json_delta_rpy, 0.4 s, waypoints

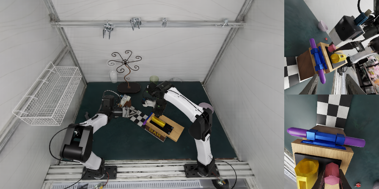R 301 -54 172, -3 0 -100, 89 -46 -3, 22. L 304 88 191, 7 -99 -16, -57 -17 80, 45. Camera -135 66 887, 64 -2 -76, -2 -100 1

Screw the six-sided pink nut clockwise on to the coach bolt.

{"right": {"position": {"x": 1.0, "y": 2.0, "z": -0.3}, "rotation": {"roll": 0.2, "pitch": -0.7, "yaw": -34.6}, "grip": 0.00}, "left": {"position": {"x": 0.1, "y": -0.1, "z": 0.2}, "rotation": {"roll": -0.1, "pitch": 0.0, "yaw": -0.1}}}
